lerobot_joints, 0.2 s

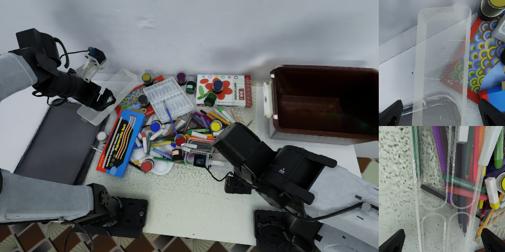R joints 52 66 31 -39 9 -37, 154 -84 51, 29 13 -95, 96 -6 29, 95. L joints 22 93 57 -36 13 47, 332 332 74, 37 -10 -92, -44 -90 -8, 95. Camera 50 2 557, 36 8 -93, 8 -100 -5
{"right_j1.pos": 51.8, "right_j2.pos": 65.8, "right_j3.pos": 31.3, "right_j4.pos": -38.9, "right_j5.pos": 8.7, "right_j6.pos": -37.3, "right_grip.pos": 100, "left_j1.pos": 22.0, "left_j2.pos": 92.8, "left_j3.pos": 57.1, "left_j4.pos": -35.9, "left_j5.pos": 13.2, "left_j6.pos": 46.5, "left_grip.pos": 100}

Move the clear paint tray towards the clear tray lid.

{"right_j1.pos": 51.7, "right_j2.pos": 66.1, "right_j3.pos": 32.4, "right_j4.pos": -39.2, "right_j5.pos": 9.0, "right_j6.pos": -37.4, "right_grip.pos": 100, "left_j1.pos": 22.1, "left_j2.pos": 93.3, "left_j3.pos": 58.3, "left_j4.pos": -36.6, "left_j5.pos": 14.8, "left_j6.pos": 46.9, "left_grip.pos": 100}
